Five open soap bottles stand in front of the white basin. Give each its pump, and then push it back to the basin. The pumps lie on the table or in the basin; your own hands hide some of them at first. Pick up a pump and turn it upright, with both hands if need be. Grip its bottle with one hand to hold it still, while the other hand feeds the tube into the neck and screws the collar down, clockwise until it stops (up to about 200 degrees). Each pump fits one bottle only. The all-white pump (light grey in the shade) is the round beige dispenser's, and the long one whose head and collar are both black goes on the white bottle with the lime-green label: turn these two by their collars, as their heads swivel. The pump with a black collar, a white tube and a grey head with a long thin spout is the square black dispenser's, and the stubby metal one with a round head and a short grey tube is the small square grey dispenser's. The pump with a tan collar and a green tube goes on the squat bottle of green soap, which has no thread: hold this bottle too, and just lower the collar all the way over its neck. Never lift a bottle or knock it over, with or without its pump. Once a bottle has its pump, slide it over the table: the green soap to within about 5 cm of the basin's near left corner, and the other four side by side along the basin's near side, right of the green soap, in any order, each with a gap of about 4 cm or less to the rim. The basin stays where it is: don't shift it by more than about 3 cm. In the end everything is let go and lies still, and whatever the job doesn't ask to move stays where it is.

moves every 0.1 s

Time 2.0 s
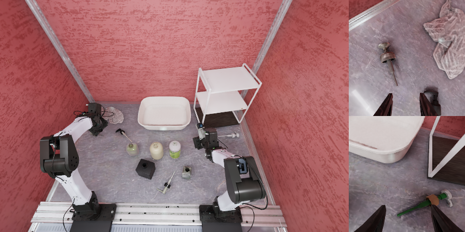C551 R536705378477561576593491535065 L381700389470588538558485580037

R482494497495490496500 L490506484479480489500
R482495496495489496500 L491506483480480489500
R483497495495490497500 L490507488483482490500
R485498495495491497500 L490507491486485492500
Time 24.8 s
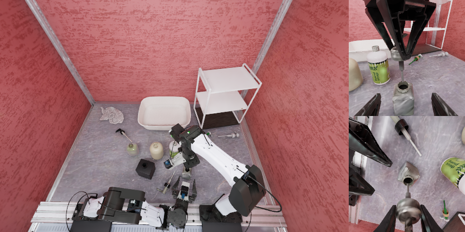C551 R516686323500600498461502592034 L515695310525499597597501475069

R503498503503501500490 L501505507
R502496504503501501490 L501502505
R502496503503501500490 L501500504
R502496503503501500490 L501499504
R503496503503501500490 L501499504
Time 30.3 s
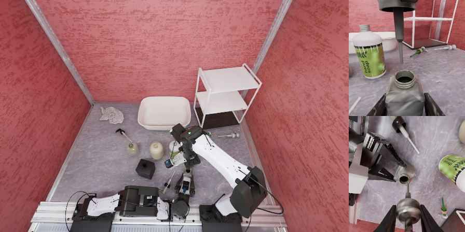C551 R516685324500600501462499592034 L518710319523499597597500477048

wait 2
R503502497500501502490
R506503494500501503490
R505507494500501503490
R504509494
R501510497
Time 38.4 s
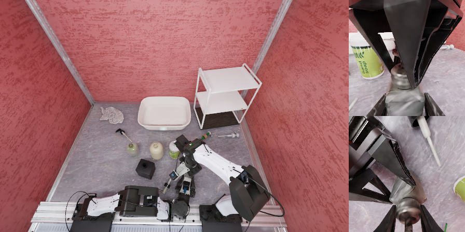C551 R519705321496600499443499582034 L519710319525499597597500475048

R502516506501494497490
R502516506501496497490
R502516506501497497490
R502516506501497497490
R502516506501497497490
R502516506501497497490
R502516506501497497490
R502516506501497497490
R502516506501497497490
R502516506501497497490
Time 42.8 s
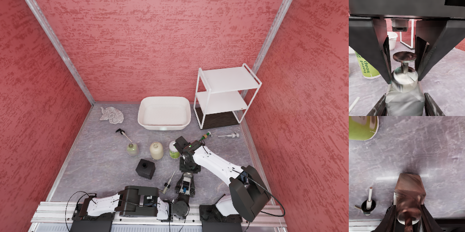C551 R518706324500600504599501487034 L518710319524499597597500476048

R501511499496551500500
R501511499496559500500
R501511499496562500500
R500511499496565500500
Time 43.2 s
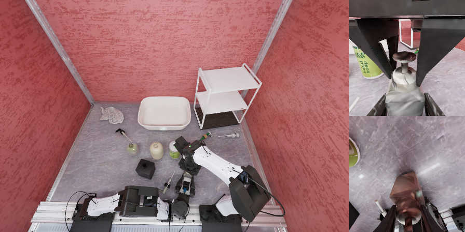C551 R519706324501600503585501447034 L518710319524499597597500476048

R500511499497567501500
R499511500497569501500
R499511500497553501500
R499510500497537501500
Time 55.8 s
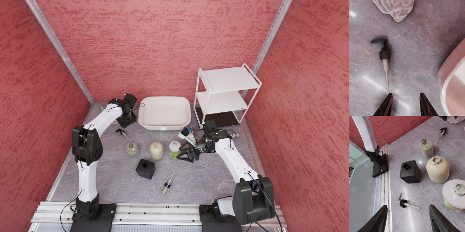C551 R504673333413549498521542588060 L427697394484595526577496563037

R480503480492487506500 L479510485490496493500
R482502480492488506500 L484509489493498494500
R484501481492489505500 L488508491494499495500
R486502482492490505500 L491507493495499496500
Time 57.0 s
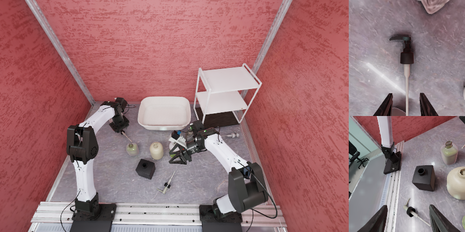C551 R494674327412542478499544590060 L416706388490599511571499570037

R496503488492496501500 L502503502
R497502488492497501500 L502503501
R498502488491498501500 L502503501
R498503488491498500500 L502502501
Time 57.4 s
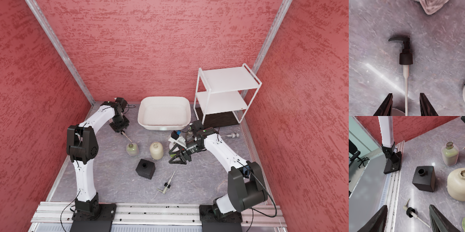C551 R493674327412541477497543590060 L416706388490599512572499570037

R498502488491498500500 L502502500
R498503489492498500500 L501502500
R499503493493499500500 L501502500
R500502496496500500500 L501502500
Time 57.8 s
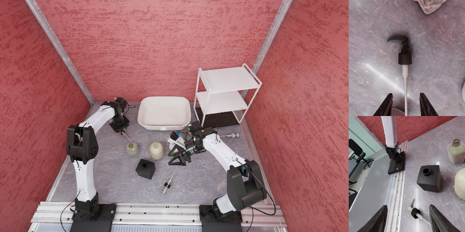C551 R492674325412539473495549587060 L416706389491599512572498569037

R501502497 L501502500
R501502498 L500502500
R501502498
L500502500
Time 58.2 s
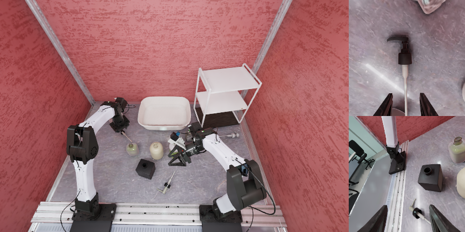C551 R493675324412539473495550586060 L416706389491599512572498569037

hold
hold
hold
hold
L499514504501499501500
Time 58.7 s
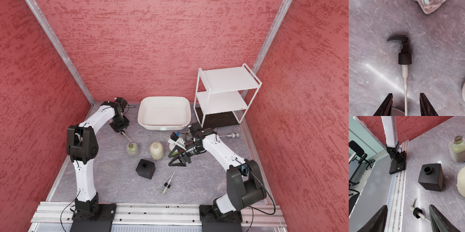C551 R493675324412539472496551586060 L416706389491599513572498569037

L498523507
L497526507502499501500
L496526505
L495522504501499501500
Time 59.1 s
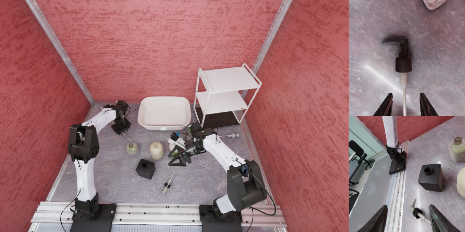C551 R493674324412539473496550586060 L416713389491599513572498569037

L495519505
L495517504
L495516502500499502500
L495514501
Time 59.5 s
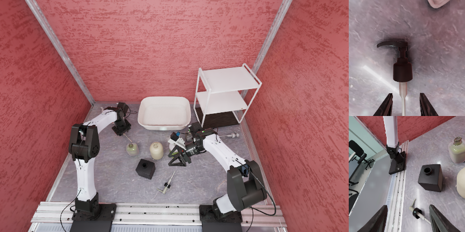C551 R493674324412539473495550587060 L416717390491599513572497569037

L495513501
L494512500
L494512499
L494512499498499502500
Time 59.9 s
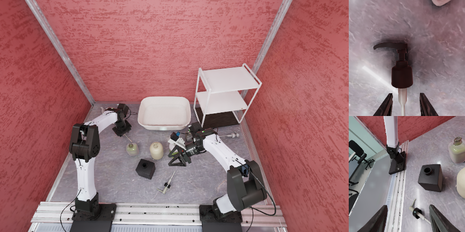C551 R493674324412539473495550587060 L416719390491599514572497569037

L494510499498499502500
L494507500
L495504501
L495501501
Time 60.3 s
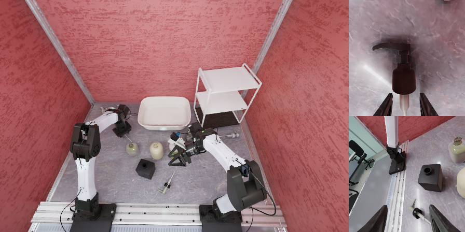C551 R493674324412539473495550587060 L416721390491599512572498570037

L496501502
L496501502
L496501502501499502495
L496500502501499502495
L497499502501500502490
L499499501500500501490
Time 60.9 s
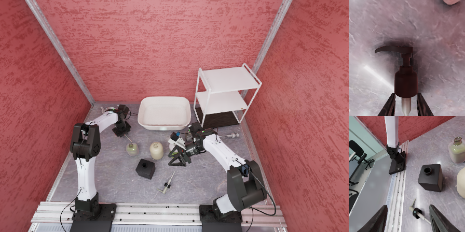C551 R493674324412539473495550587060 L415722390489599512571499570027

L499500501500500500490
L500500501500500500490
L500499501501500500490
L501499501501500500492
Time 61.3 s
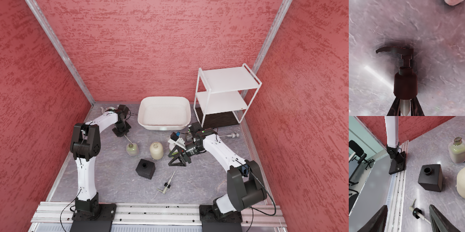C551 R493674324412539473495550587060 L414722390489599512571500570014

L501499501501500500493
L501499500500500500495
L501499500500500500495
L501499500500500500495
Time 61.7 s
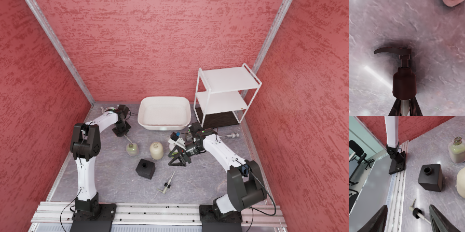C551 R493674324412539473496550587060 L414722390489599512571500570011

L501499500500500500505
hold
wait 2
R501501500502498499500 L501492496499500500500
R502502500504497497500 L501485491497500500500
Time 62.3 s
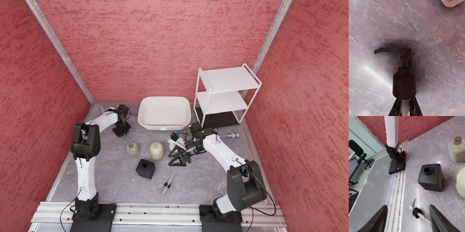C551 R493675324412540473496550587060 L414722390489599512571500570011

R502502501505496497500 L501471492498500501500
R502501502506496497500 L501458495501500502500
R501500503505496498500 L501458497
R501502502504496497500 L511455497506503503500
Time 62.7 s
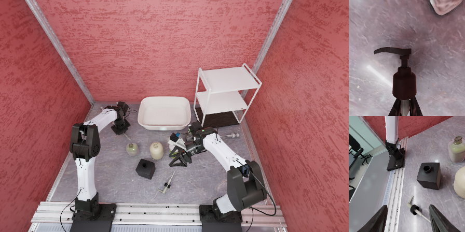C551 R494675324414544473494545589060 L414715390487598512572501570011

R501502503504496497500 L523454497508507505500
R501502503504497497500 L532453497510510506500
R502502503504496497500 L537455496512513507500
R503502503504496497500 L536458495513514508500
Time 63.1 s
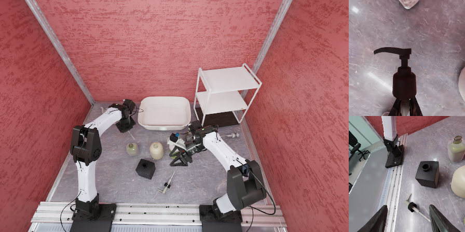C551 R494675324416547473494542591060 L424707390484597519578500563011

R502502503503496497500 L527465495512512507500
R504502503503496497500 L525472491511514508500
R506501503504496496500 L525477489511516510500
R509499505504496496500 L527477486512519511500
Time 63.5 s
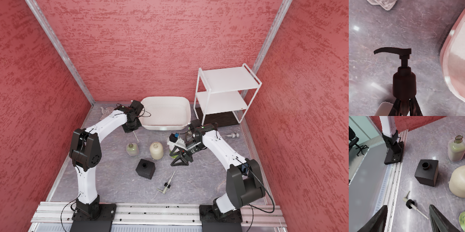C551 R495674324419551472491537592060 L435700386480593532588503548011

R512498506504496496500 L531474487514521511500
R515497507502497497500 L530472487515522510500
R518497507500498498500 L527471489516522510500
R519497505 L526471487515522509500
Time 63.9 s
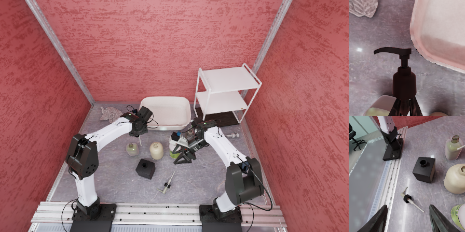C551 R498673326420553472490533594060 L445696381480587544595507529011

R520496503497499499500 L526471486515522509500
R521497502496501500500 L527470482515522508500
R521497503494502500500 L526470479515522507500
R517500502494502500500 L526471475514520505500
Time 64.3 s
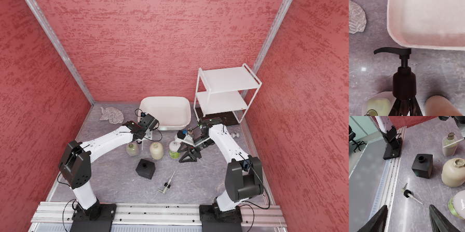C551 R504672328420553473491534594060 L454691373485580557599514507011

R513503501493502500500 L525471473514518504500
R509504499494502500500 L521475476512514502500
R506507498493501499500 L521478475512511501500
R503511496491501499500 L522481473511509501500
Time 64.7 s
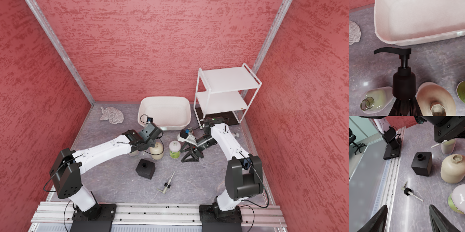C551 R507672328419553474493537593060 L462685364493574567598518491011

R502514494490500498500 L524482470511509500500
R501516495490500498500 L525485468511508499500
R500515496491500498500 L524487468512506498500
R499514497491500498500 L524488469512504497500
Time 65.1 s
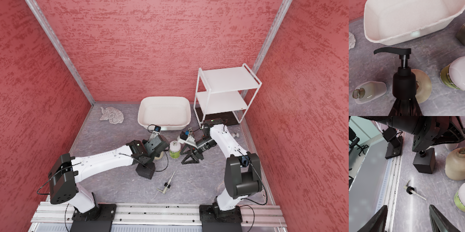C551 R508676327420552470494543590060 L473684351500568573595523479011

R498514498491500497500 L524492469512504497500
R497514498491500497500 L523495470513504497500
R496514497491500497500 L523499471513504497500
R497511497492500498500 L514499482510502497500
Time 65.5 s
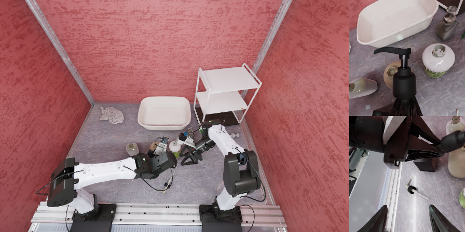C551 R507679326421552468495547588060 L482684340507561579593525472011

R497510498492500498500 L511504481510504499500
R496510499492500498500 L509512477511506502500
R495511498491500498500 L509517472512508504500
R493510498490500497500 L509515466513512506500
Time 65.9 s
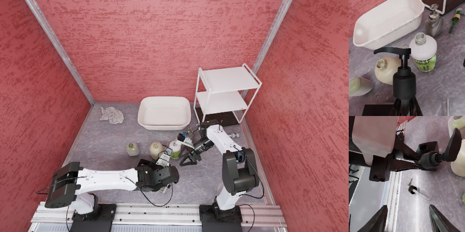C551 R505681326422551465495551586060 L486688331512554583589531467011

R492509498489500497500 L504512470513512507500
R493508498490500498500 L499507479512510506500
R491506500492500498500 L498503483511510506500
R490504502494500499500 L499499486510509506500
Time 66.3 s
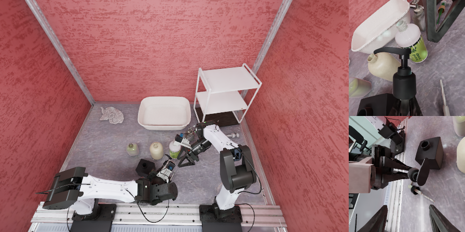C551 R503683325423551461496556583060 L486694323518549586580543459011

R489503503494500499500 L499497486508509506500
R491502505495501500500 L499495489507508504500
R492502503496501500500 L497497492505506503500
R492502500496501501500 L496498495505505503500
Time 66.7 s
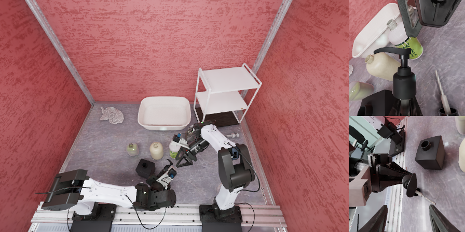C551 R501684325424552460496558581060 L486696319522546586572551454011

R492502498496500501500 L497497495504504502500
R492502496496500501500 L496498495504504503500
R493503495496500501500 L496499495504504503500
R493503494495501501500 L496501495503504503500
